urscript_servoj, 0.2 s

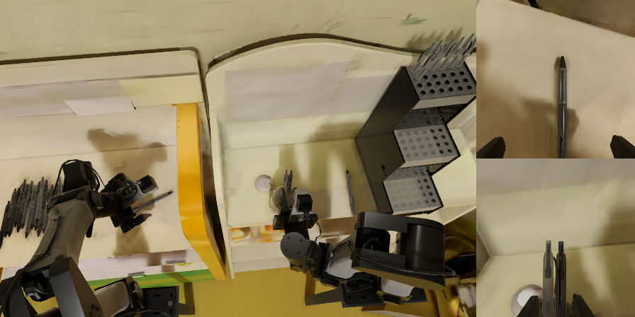R joints 70 104 17 69 69 23, 240 -97 82, 99 0 -13, -1 -100 -9, 30. L joints 16 76 39 -37 30 80, 257 302 53, 34 -41 -85, -89 -42 -16, 92. Camera -37 50 876, 44 -2 -90, -7 -100 -1
servoj([1.2265, 1.8107, 0.2936, 1.1963, 1.1964, 0.4000]) # right
rq_move(172) # right
servoj([0.2796, 1.3323, 0.6819, -0.6516, 0.5218, 1.3904]) # left
rq_move(1) # left

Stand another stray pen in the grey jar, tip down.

servoj([1.2314, 1.8015, 0.2795, 1.1992, 1.1936, 0.4017]) # right
rq_move(173) # right
rq_move(0) # left
